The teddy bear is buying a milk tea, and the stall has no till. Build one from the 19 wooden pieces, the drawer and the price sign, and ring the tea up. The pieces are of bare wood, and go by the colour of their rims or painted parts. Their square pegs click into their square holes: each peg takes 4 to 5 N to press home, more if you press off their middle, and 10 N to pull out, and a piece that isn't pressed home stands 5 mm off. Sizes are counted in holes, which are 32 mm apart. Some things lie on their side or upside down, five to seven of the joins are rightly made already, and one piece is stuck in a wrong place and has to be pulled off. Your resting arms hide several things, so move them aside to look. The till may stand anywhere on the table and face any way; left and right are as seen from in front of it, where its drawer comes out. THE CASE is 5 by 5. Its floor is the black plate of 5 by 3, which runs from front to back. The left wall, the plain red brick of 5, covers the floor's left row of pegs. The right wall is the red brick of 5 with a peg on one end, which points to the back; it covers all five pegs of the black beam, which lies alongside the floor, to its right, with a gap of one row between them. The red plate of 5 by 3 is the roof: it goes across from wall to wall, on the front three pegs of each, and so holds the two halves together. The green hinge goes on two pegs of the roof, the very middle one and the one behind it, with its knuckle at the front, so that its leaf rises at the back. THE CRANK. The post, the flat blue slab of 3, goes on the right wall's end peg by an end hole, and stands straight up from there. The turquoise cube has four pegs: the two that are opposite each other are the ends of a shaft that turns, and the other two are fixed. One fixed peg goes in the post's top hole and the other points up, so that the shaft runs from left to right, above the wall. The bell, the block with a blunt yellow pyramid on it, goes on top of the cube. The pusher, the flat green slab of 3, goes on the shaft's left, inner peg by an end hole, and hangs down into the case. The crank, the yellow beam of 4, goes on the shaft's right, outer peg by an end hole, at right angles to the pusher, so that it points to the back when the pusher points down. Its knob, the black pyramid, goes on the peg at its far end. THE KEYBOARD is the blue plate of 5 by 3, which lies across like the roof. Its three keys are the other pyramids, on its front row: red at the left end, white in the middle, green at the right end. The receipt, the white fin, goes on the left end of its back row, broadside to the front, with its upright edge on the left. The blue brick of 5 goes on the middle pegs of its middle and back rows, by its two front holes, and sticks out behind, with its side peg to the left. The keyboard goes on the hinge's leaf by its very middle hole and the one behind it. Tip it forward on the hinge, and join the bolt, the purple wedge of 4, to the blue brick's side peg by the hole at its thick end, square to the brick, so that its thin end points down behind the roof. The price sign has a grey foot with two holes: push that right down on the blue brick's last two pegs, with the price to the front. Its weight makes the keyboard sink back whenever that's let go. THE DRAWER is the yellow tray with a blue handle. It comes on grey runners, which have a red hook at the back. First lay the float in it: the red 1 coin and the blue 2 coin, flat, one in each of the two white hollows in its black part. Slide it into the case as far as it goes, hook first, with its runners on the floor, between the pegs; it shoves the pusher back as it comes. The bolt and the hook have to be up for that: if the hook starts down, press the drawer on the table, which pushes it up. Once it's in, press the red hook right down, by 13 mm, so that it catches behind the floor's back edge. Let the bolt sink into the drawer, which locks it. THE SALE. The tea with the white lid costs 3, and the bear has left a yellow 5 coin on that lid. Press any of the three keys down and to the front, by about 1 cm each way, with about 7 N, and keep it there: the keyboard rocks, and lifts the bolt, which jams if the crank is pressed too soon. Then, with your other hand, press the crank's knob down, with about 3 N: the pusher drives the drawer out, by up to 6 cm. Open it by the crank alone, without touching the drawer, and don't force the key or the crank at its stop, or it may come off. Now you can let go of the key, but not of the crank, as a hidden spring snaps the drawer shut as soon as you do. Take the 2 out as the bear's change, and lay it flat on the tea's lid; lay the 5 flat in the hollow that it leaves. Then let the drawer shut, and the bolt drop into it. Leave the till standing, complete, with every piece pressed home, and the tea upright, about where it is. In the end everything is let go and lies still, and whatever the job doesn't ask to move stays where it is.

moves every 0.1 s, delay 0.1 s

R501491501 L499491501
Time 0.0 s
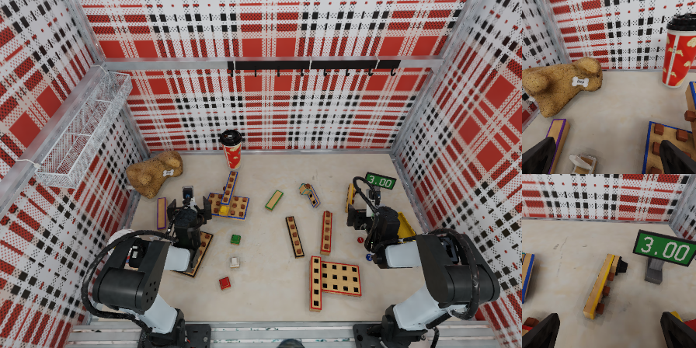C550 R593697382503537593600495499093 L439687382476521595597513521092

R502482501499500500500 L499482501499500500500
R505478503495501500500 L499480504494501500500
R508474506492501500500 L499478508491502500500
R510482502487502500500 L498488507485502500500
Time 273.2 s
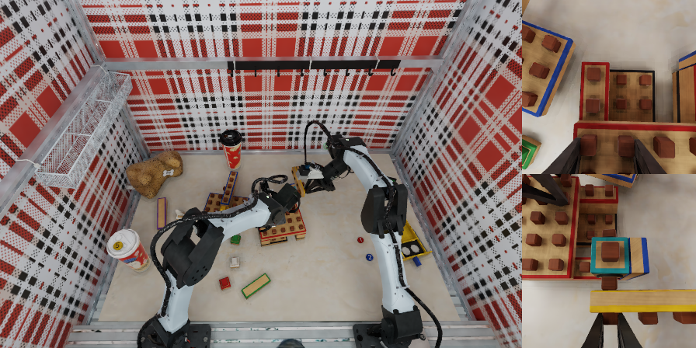C550 R543697397437577488480499598013 L506703374490586550598501519045

R491498496500498502490 L497517491494501503490
R488497495499498503490 L497517491494501503490
R490497495500498502490 L497517491494501503490
R491498496 L497517492494501503490
R494498497 L497517492494501503490
R496499498500499501490 L497517492494501503490
R498499499 L497517491494501503490
R498499499 L497517491494501503490
R498499499 L497517491494501503490
R498499499 L497517491494501503490
R498499499 L497517491494501503490
R498499499 L497517491494501503490
R498499499 L497517491494501503490
R498499499 L497517491494501503490
R498499499 L497517491494501503490
R498499499 L497517491494501503490
R498499499 L497517491494501503490
R498499499 L496517491494501503490
R498499499 L497517492494501503490
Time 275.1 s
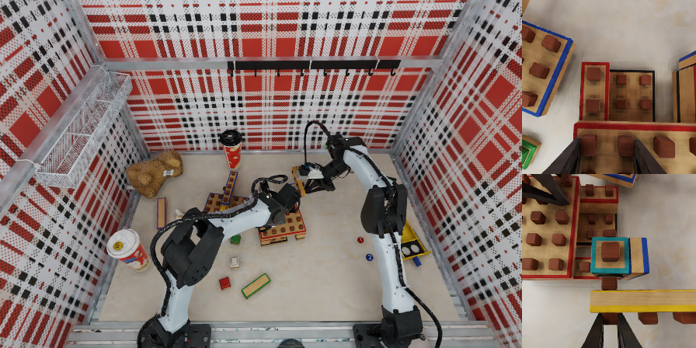C550 R543697397437577488480499598013 L506703374490586550598501519045

R498499499 L497517491494501503490
R498499499 L497517491494501503490
R498499499 L497517491494501503490
R498499499 L497517491494501503490
R498499499 L497517491494501503490
R498499499 L496517491494501503490
R498499499 L497517491494501503490
R498499499 L497517491494501503490
R498499499 L497517491494501503490
R498499499 L497517491494501503490
R498499499 L497517492494501503490
R498499499 L497517491494501503490
R498499499 L496517491494501503490
R501499500 L496517491494501503490
R504500501 L497517491494501503490
R507500501 L497517491494501503490
R509500501 L497517491494501503490
R512500502 L497517491494501503490
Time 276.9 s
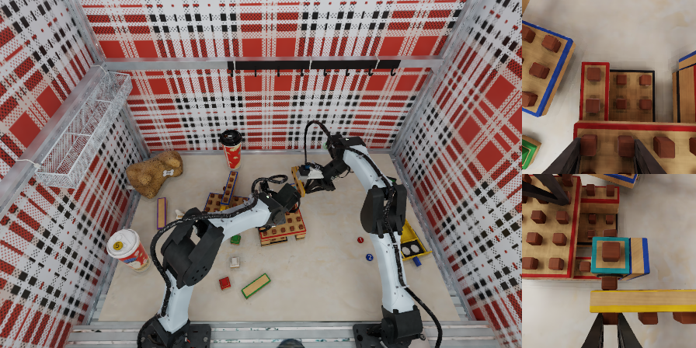C550 R543697397437577488479498598013 L506703374490586550598501519045

R514500502 L497517491494501503490
R512500502 L497517491494501503490
R511500502 L496517492494501503490
R505500502 L497517491494501503490
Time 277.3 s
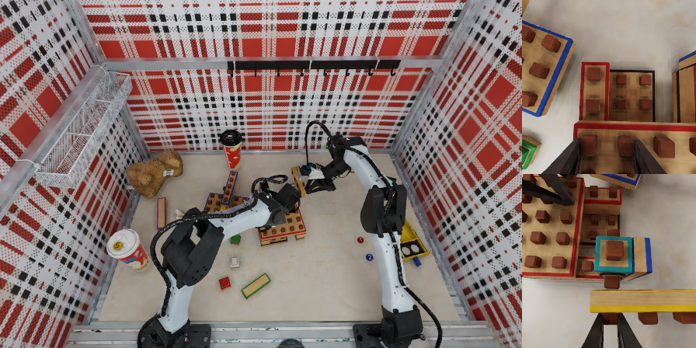C550 R544697397437576487478499597013 L506703374490586550598501519045

R501500501 L497517491494501503490
R499500501500503499490 L497517491494501503490
R500500501500503499490 L497517491494501503490
R504499502500503499490 L497517491494501503490
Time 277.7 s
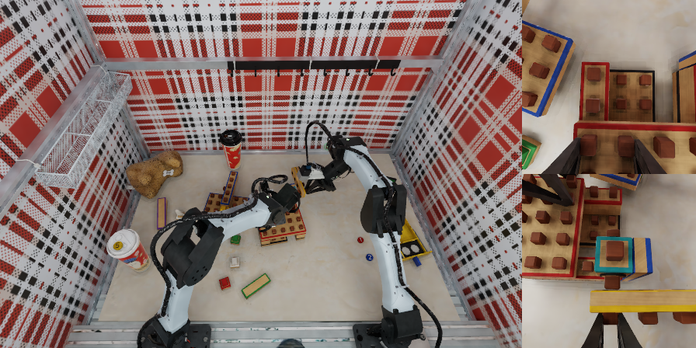C550 R544697396436576486478499598013 L506703374490586550598501519045

R507496504501503499490 L497517491494501503490
R507495504502503499490 L497517491494501503490
R510495504502503499490 L496517491493501503490
R512495505502503499490 L497517491494501503490
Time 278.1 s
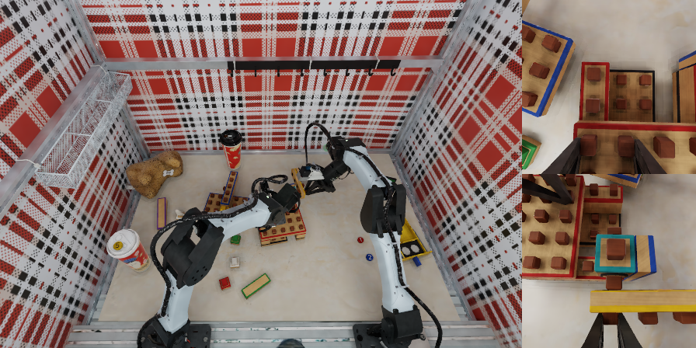C550 R544698396437576486478500598013 L506703374490586550598501519045

R512494505502503499490 L497517491494501503490
R510493504502503499490 L497517491494501503490
R510493504502503499490 L497517491494501503490
R510493504502503499490 L497517491494501503490
R510493504502503499490 L497517491494501503490
R510493504502503499490 L497517491494501503490
R509492504502503499490 L497517492494501503490
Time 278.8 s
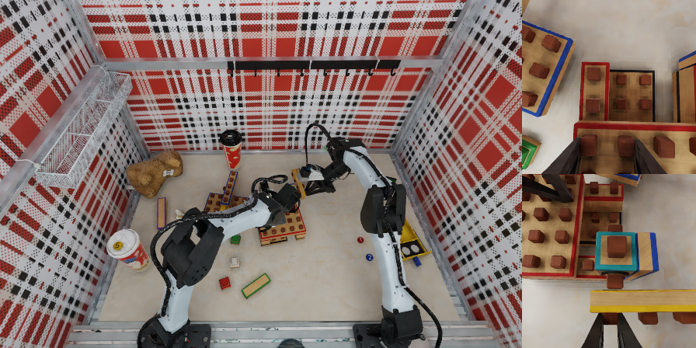C550 R544699396437576486479501598013 L506703374490586550598501519045

R506491504503502499490 L497517491494501503490
R503490503503501499490 L497517491494501503490
R501491501 L496517491494501503490
R501492501 L497517491494501503490
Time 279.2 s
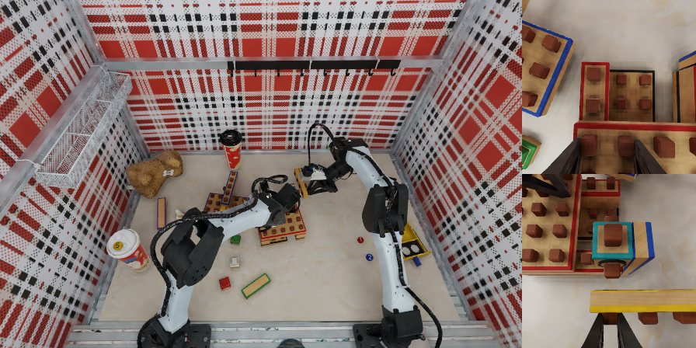C550 R546699397436576487480500598013 L506703374490586550598501519045

R501492501 L497517491494501503490
R501492501 L497517492494501503490
R501492501 L496517491494501503490
R501492501 L497517491494501503490
R501492501 L497517491493501503490
R501492501 L497517491493501503490
R501492501 L497517492494501503490
R501493501 L497517491494501503490
R501495501 L497517491494501503490
L497517491494501503490
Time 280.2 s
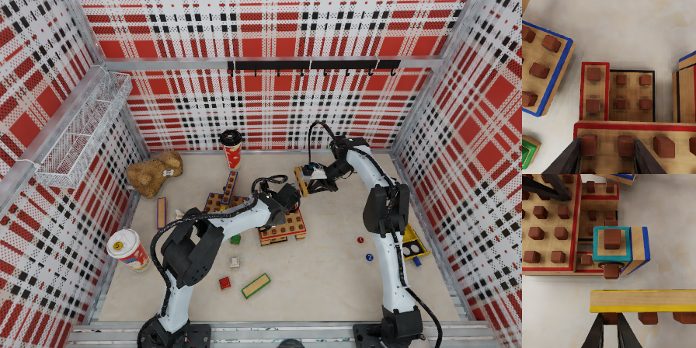C550 R546697397436576488481499598013 L506703374490586550598501519045

L497517491494501503490
R501502500 L497517491494501503490
R501502500 L497517491494501503490
R501502500 L497517491493501503490
R498501500 L497517492494501503490
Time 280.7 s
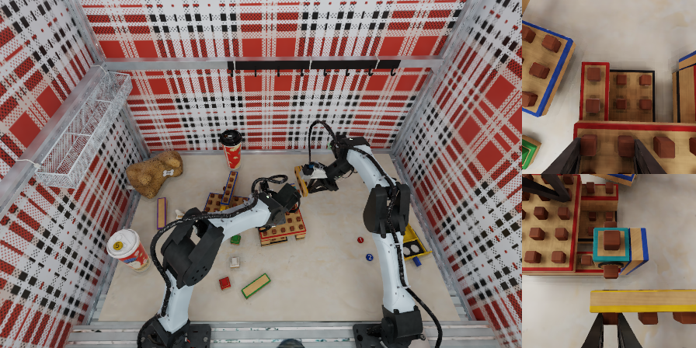C550 R546696397436576489481499598013 L506703374490586550598501519045

R495501500 L497517492494501503490
R495501500 L497517491494501503490
R495501501 L497517491494501503490
R494501501 L497517491493501503490
R494501500 L497517491494501503490
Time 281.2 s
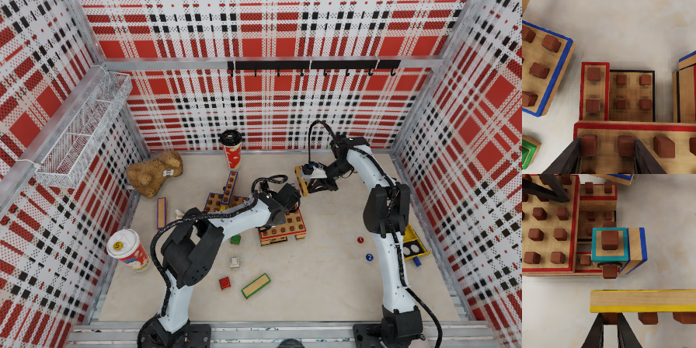C550 R546696397436576489482499598013 L506703374490586550598501519045

R495501501 L497517491494501503490
R496501501 L497517491494501503490
R497501501 L497517491493501503490
R497501501 L496517491494501503490
R497501501 L497517491494501503490
R497501501 L497517491493501503490
R497501501 L497517491493501503490
R498501501 L497517491494501503490
R498501501 L497517491494501503490
R498500501 L497517491494501503490
R498501501 L497517491494501503490
R498500501 L497517491493501503490
R498500501 L497517491494501503490
R498500501 L497517491494501503490
R498500501 L497517491494501503490
R498500501 L497517492494501503490
R498500501 L497517492494501503490
R498501500 L497517491493501503490
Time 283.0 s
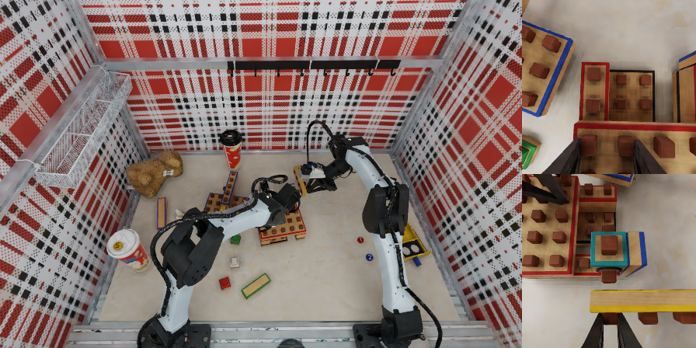C550 R545696397437577489481499598013 L506703374490586550598501519045

R499502500 L497517491494501503490
R500502500 L497517491494501503490
R500502500 L497517491494501503490
R500502500 L497517491494501503490
R500502500 L497517491493501503490
R500502500 L497517491493501503490
R500502500 L497517491494501503490
R500502500 L497517491494501503490
R499502500 L497517491493501503490
R499502500 L497517491494501503490
R499502500 L497517491494501503490
R500502500 L497517491494501503490
R500502500 L497517491493501503490
R500502500 L497517492494501503490
L497517492494501503490
R500502499 L497517491494501503490
R500502499 L497517491493501503490
R500502499 L497517491493501503490
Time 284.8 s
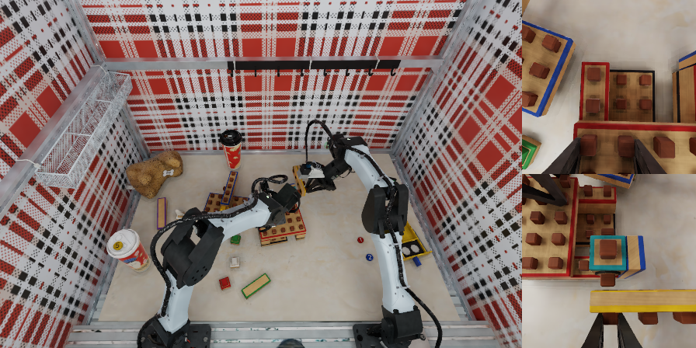C550 R544696398437577489481498598013 L506703374490586550598501519045

R500502499 L497517491494501503490
R500502498 L497517491494501503490
R501502498 L497517491493501503490
R501502498 L497517491494501503490
R501502498 L497517491494501503490
R501502498 L497517491494501503490
R501502498 L497517491493501503490
R501502498 L497517491493501503490
R500502498 L497517491494501503490
R500502498 L497517491494501503490
R501502498 L497517491493501503490
R501502498 L497517491494501503490
R501502498 L497517491494501503490
R500502498 L497517491494501503490
R501502498 L497517491493501503490
R500501499 L497517491494501503490
L497517491494501503490
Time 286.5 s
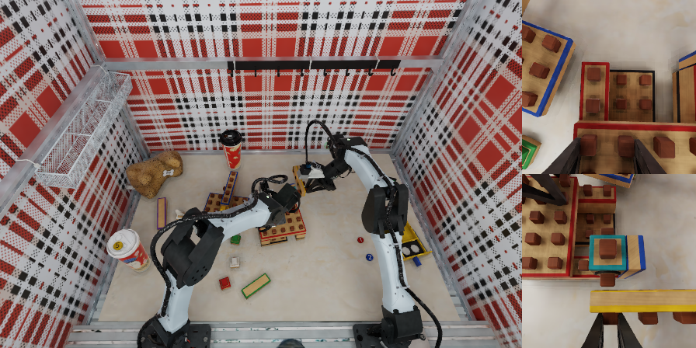C550 R544696397437577489481498598013 L506703374490586550598501519045

L497517491493501503490
R500501499 L496517491493501503490
L497517491494501503490
L497517491494501503490
L497517491493501503490
L497517491494501503490
L497517491494501503490
L497517491494501503490
L497517491493501503490
L497517491493501503490
L497517491494501503490
R497501498 L497517491494501503490
R494500497500498500490 L497517491494501503490
R493499497 L497517491494501503490
R493497498 L497517491493501503490
R493497498 L497517492493501503490
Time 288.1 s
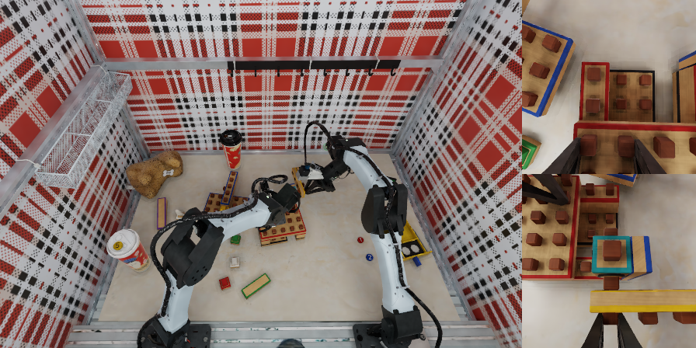C550 R543697397437577488481500598013 L506703374490586550598501519045

R493497498 L497517491494501503490
R490494498501498502490 L497517491494501503490
R488492497501498503490 L497517491493502503490
R489492498501498503490 L497517491493501503490
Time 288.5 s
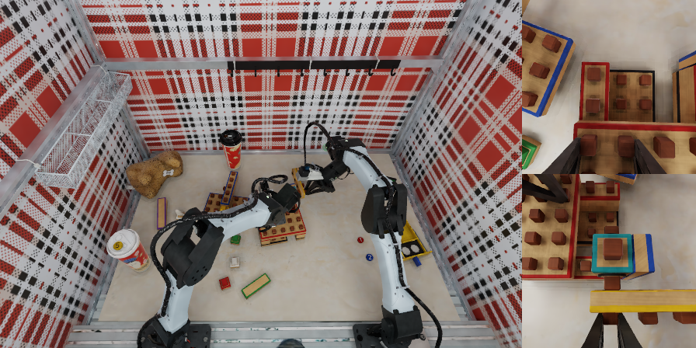C550 R544698397438577488481500598013 L506703374490586550598501519045

R491492498501498502490 L497517491493501503490
R493493499 L497517491494502503490
R496493500501499501490 L497517491494501503490
R498493501 L497517491493502503490
R497494501 L497517491493501503490
R497494501 L497517491493501503490
R497497500 L498517491494502503490
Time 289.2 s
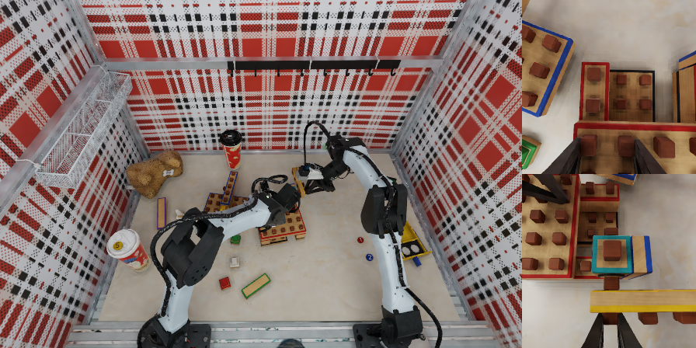C550 R544697397438578488480499598013 L506703374490586550598501519045

R497497500 L498517491494502503490
R497497500 L497517491493502503490
R497497500 L497517491494501503490
R497497500 L497517491494501503490
R497497500 L497517491493502503490
R497497500 L497517491493501503490
R497497500 L497517491494501503490
R498499500 L498517491494502503490
R498500500 L497517491493501503490
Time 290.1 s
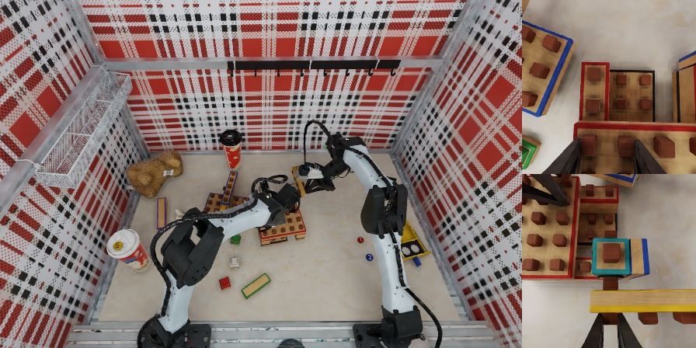C550 R543696397438578489480499598013 L506703374490586550598501519045

L497517491493501503490
L497517491494501503490
R498501500 L497517491494502503490
R498502500 L497517491493501503490
R498502500 L497517491493501503490
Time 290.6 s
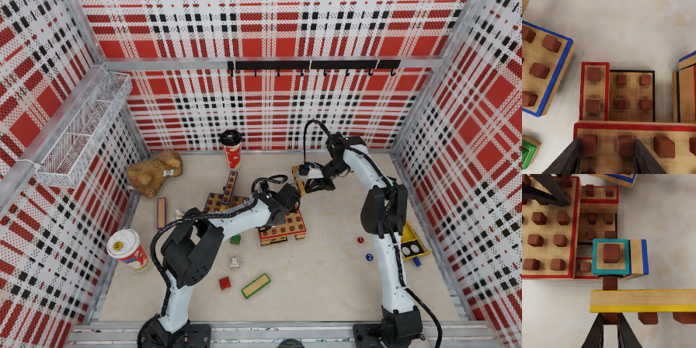C550 R543696397439578489480498598013 L506703374490586550598501519045

R498503499 L497517491494501503490
R498504499 L497517491494501503490
R498504499 L497517491494501503490
R498504499 L497517491493501503490
R501503499 L497517491493501503490
R503503499499500501490 L497517491494501503490
R506503500 L497517491494501503490
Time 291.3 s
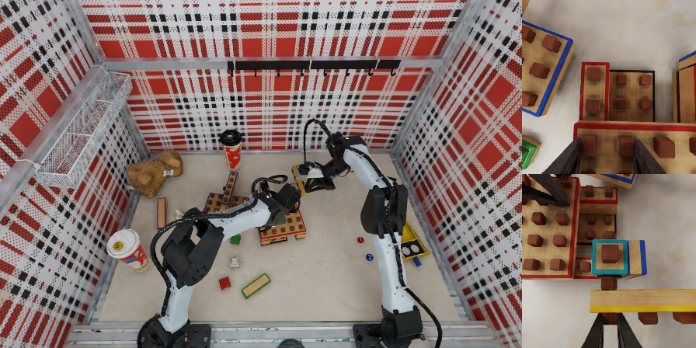C550 R543695397439578489480498598013 L506703374490586550598501519045

R509503500 L497517491493501503490
R511503501 L497517491493501503490
R511503501 L497517491494501503490
R511505502 L497517491494501503490
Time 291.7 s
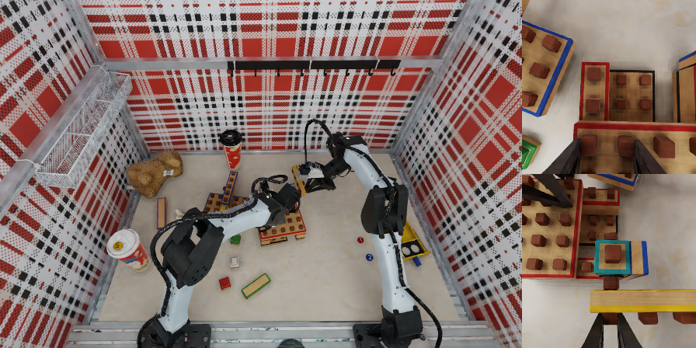C550 R544694397438577489479497598013 L506703374490586550598501519045

R510508501 L497517491493501503490
R503510500 L497517491493501503490
R498510499 L497517491494501503490
R496511499498501500490 L497517491494501503490
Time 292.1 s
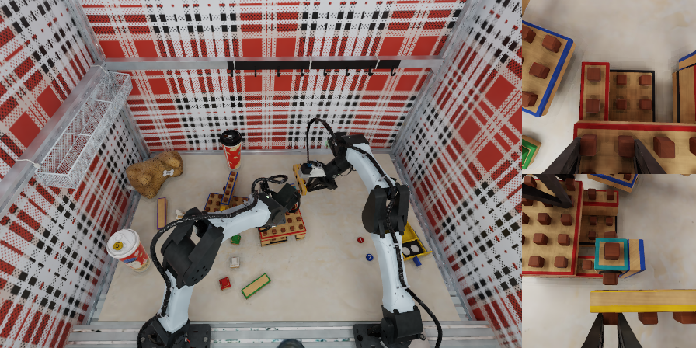C550 R545694397437577489479497598013 L506703374490586550598501519045

R497511500 L497517491494501503490
R501510500 L497517491493501503490
R506509502 L497517491493501503490
R510509503498503499490 L497517491494501503490
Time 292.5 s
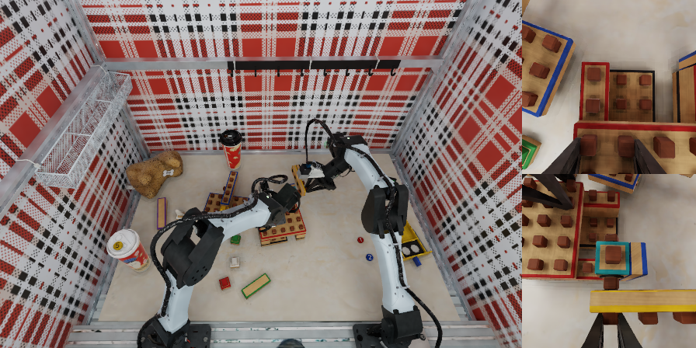C550 R544694397437577488479497598013 L506703374490586550598501519045

R512509503498503499490 L497517491494501503490
R511509502498502499490 L497517491493501503490
R510509502498502499490 L497517491493501503490
R509509501 L497517491493501503490
R507509501 L497517491494501503490
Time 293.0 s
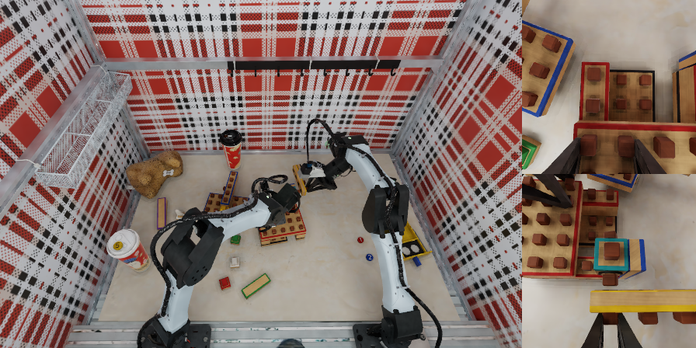C550 R544694397437577489479497598013 L506703374490586550598501519045

R507509501 L497517492494501502490
R507509501 L497517491494501503490
R507509501 L497517491493501503490
R507509501 L497517491494502503490
R507509501 L497517491494501503490
R506509501 L497517491493501503490
R506509500 L497517491493501503490
R505509500 L497517491494501503490
